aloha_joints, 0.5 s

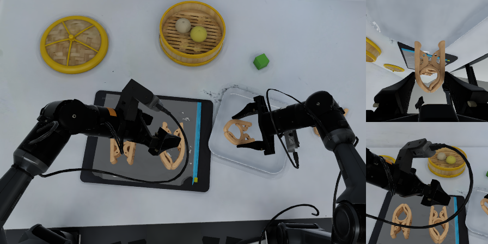R joints -4 82 -54 44 69 60, 259 -170 129, 3 68 -73, -98 -12 -15, 68. L joints -29 75 -66 -43 58 26, 230 34 236, 11 -73 -68, 65 57 -51, 99. Camera 3 26 901, 34 -6 -94, -3 -100 5
[-0.510, 1.317, -1.144, -0.742, 1.020, 0.446, 0.99, -0.070, 1.439, -0.946, 0.761, 1.210, 1.052, 0.68]

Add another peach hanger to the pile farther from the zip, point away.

[-0.451, 1.198, -1.035, -0.972, 1.030, 0.725, 1.00, 0.041, 1.362, -0.907, 0.965, 1.230, 1.205, 0.62]
